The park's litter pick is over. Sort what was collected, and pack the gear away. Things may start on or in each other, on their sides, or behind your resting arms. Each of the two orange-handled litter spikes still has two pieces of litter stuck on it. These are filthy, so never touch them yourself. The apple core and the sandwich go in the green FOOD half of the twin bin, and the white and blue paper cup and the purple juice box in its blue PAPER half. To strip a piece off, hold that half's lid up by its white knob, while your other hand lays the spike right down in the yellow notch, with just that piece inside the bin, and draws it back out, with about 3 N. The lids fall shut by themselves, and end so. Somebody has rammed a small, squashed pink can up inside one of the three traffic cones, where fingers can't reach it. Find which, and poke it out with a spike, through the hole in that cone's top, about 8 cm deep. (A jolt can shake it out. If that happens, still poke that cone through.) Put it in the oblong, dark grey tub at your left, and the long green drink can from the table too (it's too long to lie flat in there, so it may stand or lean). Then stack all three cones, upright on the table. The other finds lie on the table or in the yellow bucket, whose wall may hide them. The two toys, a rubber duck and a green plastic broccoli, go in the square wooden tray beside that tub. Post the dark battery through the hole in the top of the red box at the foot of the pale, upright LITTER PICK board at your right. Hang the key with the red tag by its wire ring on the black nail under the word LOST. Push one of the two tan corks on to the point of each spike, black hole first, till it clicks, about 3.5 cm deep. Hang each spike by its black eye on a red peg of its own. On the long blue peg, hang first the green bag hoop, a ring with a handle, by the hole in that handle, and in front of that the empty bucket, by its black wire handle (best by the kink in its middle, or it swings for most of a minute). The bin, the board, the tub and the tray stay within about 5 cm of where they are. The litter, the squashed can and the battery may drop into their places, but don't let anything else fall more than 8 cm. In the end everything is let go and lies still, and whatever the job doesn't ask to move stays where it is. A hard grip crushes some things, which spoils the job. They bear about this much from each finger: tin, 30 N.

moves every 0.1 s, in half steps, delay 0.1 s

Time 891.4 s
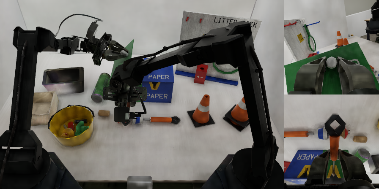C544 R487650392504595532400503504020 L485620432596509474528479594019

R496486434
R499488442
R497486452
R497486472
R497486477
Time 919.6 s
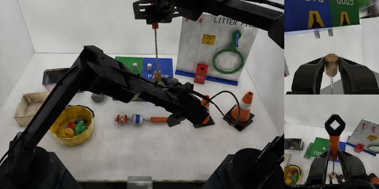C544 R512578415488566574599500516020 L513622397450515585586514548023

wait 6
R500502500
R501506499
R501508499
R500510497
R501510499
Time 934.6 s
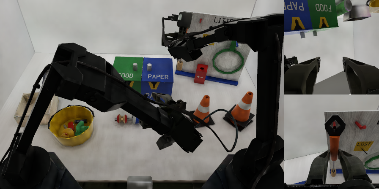C544 R545615456526526593596501473020 L503619374449515585586513549043

R503510503
R504510507
R503510509
R506514511
R500500500500500500490
R500500500
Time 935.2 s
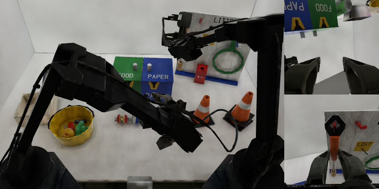C544 R545616457526527593596501473020 L503619374449515585586513549043

hold
hold
R501502504
R501504507
R503506509
R506508511
R500500500
R500500500
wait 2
R501502504
R504504507
R503506509
R506510511
R506514514499500499490
R500500500
R500500500
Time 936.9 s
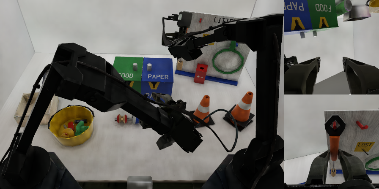C544 R545616458525527593596501473020 L503619374449515585586513549043

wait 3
R499506501
R497508500
R499506501
R499506501
R499508501
R499506501
R503508506
R504510510
R503510509
R500508508
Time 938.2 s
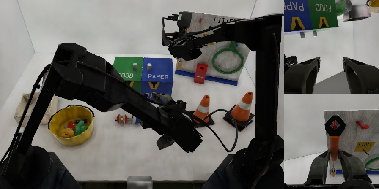C544 R545616459526527593596501473020 L503619374449515585586513549043

R503508511
R501510510
R500500500500500500490
R500500500
hold
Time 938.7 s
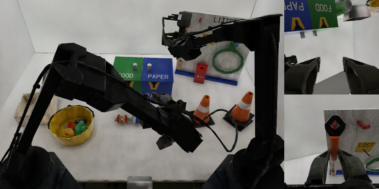C544 R545617459526527593596501473020 L503619374449515585586513549043

hold
R499502499
R499504499499500499490
R500508497496500499490
R500510497
R500508497
R499506499
R497508497
R497506497
R499506499
R499504499
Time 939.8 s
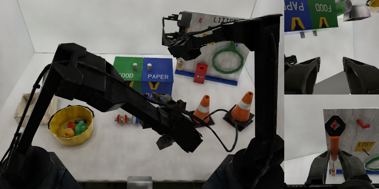C544 R546617459527528592596501472020 L503619374449515585586513549043

R499506499
hold
hold
R500506497
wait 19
R499502504
R503500509
R501500510500502500490
R503498514
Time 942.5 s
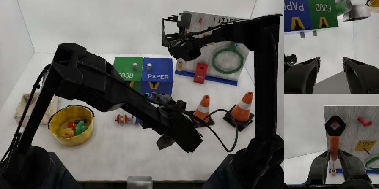C544 R546618459526529592596500473020 L503619374449515585586513549043

R506496517
R506496514
R506496514
R506496517
R504496516
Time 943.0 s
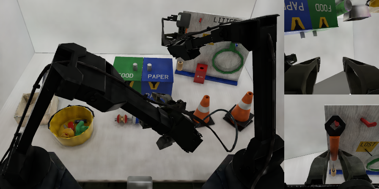C544 R545619461527529592596500472020 L503619374449515585586513549043

R506496511
R506496509
R504496507
R504494507
R504494507
R507496504
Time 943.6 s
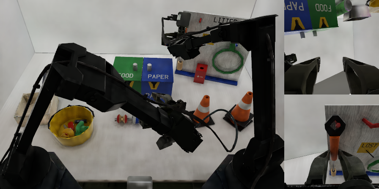C544 R546619462527529592596500472020 L503619374449515585586513549043

R504496504
R503496503
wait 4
R500502500
R500506500
R500506500497500500514
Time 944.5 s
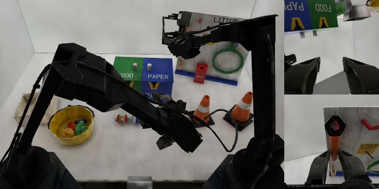C544 R546618462527528592596500472020 L503619373449515585586513549043

R501504499497500500514
R499500499499500501512
hold
hold
hold
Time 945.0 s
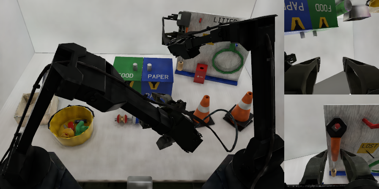C544 R546619462527529592596500472033 L503619373449515585586513549043

hold
R493498470
R486500441
R481498418
R474492436
R486498435492502497500
R501502424480506494500
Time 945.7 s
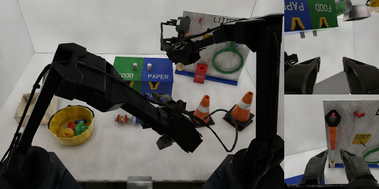C544 R544620452528530591596499471033 L503619373449515585586513549043

R506504429480506494500
R506508427475506494500
R513514419468508496500
R513512434472508497500
R513514431472506500525
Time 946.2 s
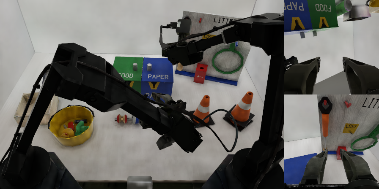C544 R546621438534545582594489467033 L503619373449515585586513549043

R518518421466506500525
R515516432472504503514
R513518431469504505500
R515522421465502507500
R513518434473504507500
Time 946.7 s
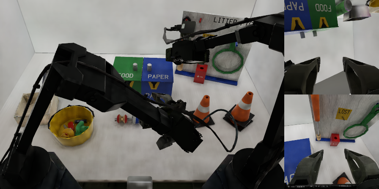C544 R550622424536563569593482468057 L503619373449515585586513549043

R517520432472504511500
R522522422465502512500
R522518437472502511500
R520522432472504514500
R520524424469502517500
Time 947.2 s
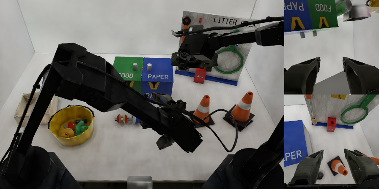C544 R553624410530580552594483472057 L503619373449515585586513549043

R517520438474502514500
R519522436476504518500
R516522434476502518500
R516522436477504520500
R510518456484504513500
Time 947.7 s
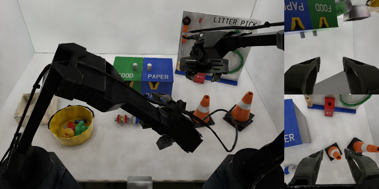C544 R556626398520590538596489475057 L503619373449515585586513549043

R509518460487504513500
R507518462489502511500
R510518465489502511500
R507516470490502510500
R506516472491502508500
